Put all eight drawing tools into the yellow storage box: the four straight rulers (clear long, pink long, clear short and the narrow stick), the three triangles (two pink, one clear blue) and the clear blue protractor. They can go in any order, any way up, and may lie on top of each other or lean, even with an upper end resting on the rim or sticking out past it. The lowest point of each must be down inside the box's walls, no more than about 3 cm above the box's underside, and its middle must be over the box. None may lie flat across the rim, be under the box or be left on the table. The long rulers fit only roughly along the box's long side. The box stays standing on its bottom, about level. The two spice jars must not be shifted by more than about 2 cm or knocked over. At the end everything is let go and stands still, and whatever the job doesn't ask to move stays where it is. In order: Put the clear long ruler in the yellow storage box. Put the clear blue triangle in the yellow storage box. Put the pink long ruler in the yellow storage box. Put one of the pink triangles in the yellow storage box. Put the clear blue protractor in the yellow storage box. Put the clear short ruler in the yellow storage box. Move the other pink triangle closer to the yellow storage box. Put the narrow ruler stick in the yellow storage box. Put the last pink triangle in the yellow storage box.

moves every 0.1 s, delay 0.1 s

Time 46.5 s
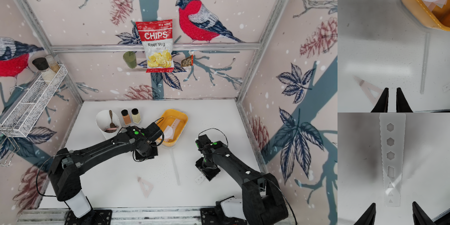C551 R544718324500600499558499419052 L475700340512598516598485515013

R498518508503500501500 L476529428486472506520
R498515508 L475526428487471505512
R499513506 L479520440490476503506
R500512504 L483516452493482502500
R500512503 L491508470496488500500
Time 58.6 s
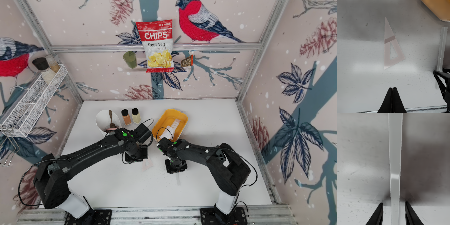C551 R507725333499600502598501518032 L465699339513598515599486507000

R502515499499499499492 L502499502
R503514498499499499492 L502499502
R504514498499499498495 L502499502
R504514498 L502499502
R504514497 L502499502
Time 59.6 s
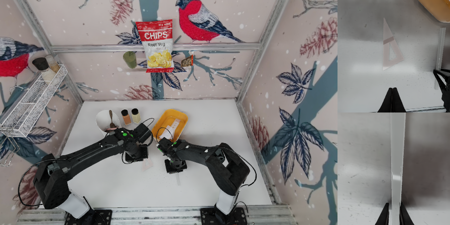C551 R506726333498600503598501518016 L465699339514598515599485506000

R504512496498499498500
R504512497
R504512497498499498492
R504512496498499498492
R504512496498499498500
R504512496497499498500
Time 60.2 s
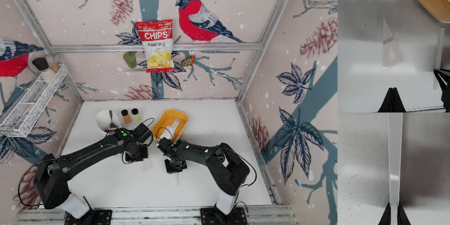C551 R506726334498600503598501518010 L465699339514598515599485506000

R504512496497499498500
R504512496497499498500
R504512496497499498490
R504512496497499498490
R504512496498499498491
R504512496497499498491
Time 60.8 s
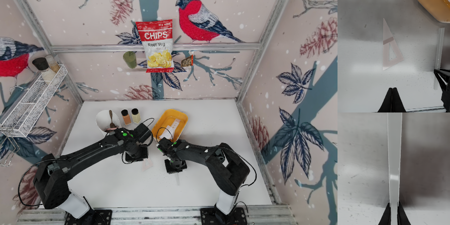C551 R506726334498600503598501519010 L465699339514598515599485506000

R504512496497499498491
R504504496497499498491
R504495496497499498491
R508480488 L499515506502502505519
R510465482 L497531512505503509519
R519448489499501500491 L495543517506505512530
R525435499500503501491 L495547519507505514517
R528441505500504501491 L498529516507504510509
R531453505498504499491 L501513512507503506500
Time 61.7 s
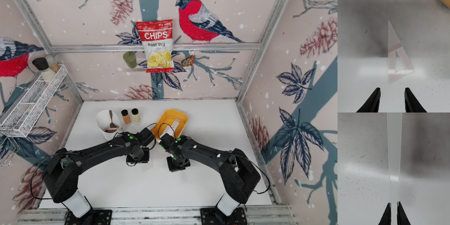C551 R511709334497600505599502517010 L463712343503598518600496502034

R524473497496501498491 L501503508505502503500
R515486494496499498491 L500501505503501502500
R508492494 L499502502502501503500
R504492496 L499502501502501503500
R502492498 L499502501502501503500
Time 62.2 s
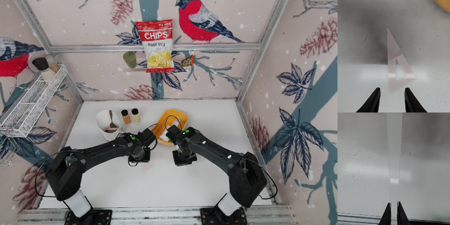C551 R517704333500600502599500515010 L464712345503598521600496501034

R501492499 L499502501
R501492499 L499502500
R501492499 L499503500
R501492500 L499502500
R501492500 L500503499
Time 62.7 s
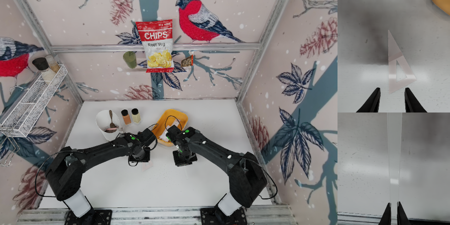C551 R517704333500600502599500516010 L463712345503597522600497501034

R501492500 L500503499
R501492500 L500503499
R501492499 L500503499
R500493499 L500503499
R500494499 L500503499
R500496500 L500503499
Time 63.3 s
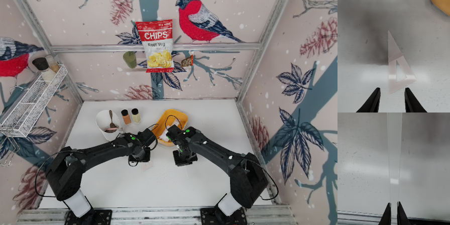C551 R517703333500600502599500516010 L464712345502597523600498500034

R500497500 L499502499
R500497500
R500497500
R499497500
R500497500
R500497500
R500497500
R500497500
R499497500
R499498500
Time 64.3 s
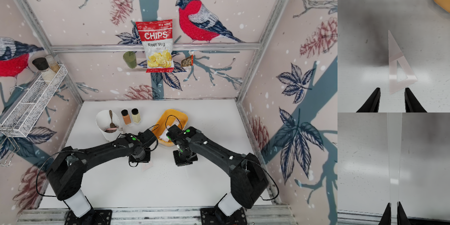C551 R517702333499600502599500516010 L463713345501597523600499500034

hold
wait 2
R496500514501506501491 L501512500
R493500527502511501491 L502524500
R486500550502520502491 L502529501
R482505563501526502491 L504527503
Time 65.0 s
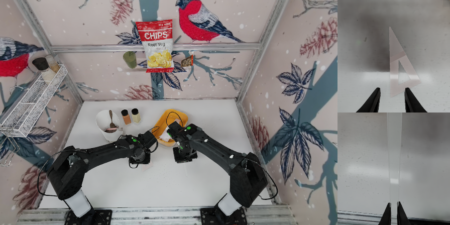C551 R515700339497600504600502509010 L462719344499598521600501500034

R480508572501529502491 L506517506502500497500
R479508573502529503491 L507512506502500497500
R479507573502529503491 L506510506502500497500
R480507571501529503491 L504510505
R482509566499527503491 L503511503
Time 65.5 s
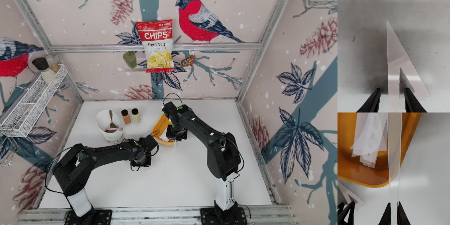C551 R506699372494599512597509476010 L463725344500598522600500500034

R485512560497526502491 L503511503
R492523538495520501491 L503515503
R497535518494515499491 L503519503
R502550499488509495491 L503520502500500499494
R501558497486506493491 L502522502500500499494
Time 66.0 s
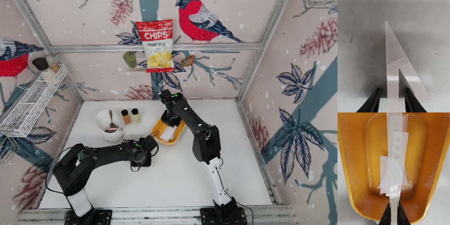C551 R502702389493599514589513455010 L464725345501597523600499500032

R501561498485504492491 L501522501499500500489
R501556496486503492491 L500522499498500500492
R502537495490502495514 L500520498497500500486
R503521494494502496512 L499520497497500500490
R503512495496502498510 L499517495496500500494
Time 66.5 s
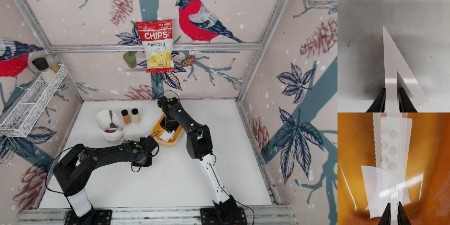C551 R502718390498600503588503453016 L464725346502597526600498499019

R502511496497502498500 L498517496496500501494
R502511497497502498500 L499517495496500500494
R502511497497502498500 L498517496496500500504
R502511497497502498500 L498517495496500501490
R502511497498502498500 L499517495496500501490
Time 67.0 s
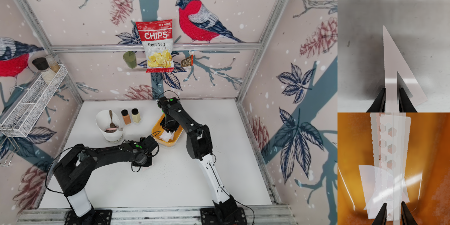C551 R502717389499600502588502453022 L464725346502597526600498499018

R502512497498502498500 L499517495496500501490
R502511497498502498500 L498517496496500501490
R501510498498502498500 L498517496496500501490
R501495499501501500500 L498503496496500500490
R501479499504501501500 L498489495496500500490
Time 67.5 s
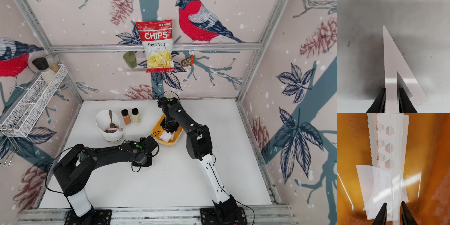C551 R502718389499600501588501452022 L464725346502597526600498499018

R503458497508501504500 L502468500497501500490
R506438495512500506500 L507448507498502499490
R522441480510491504514 L522435528502506496490
R536456468506481500514 L532433544505510494490
R550479455501473497522 L529446545505510495490
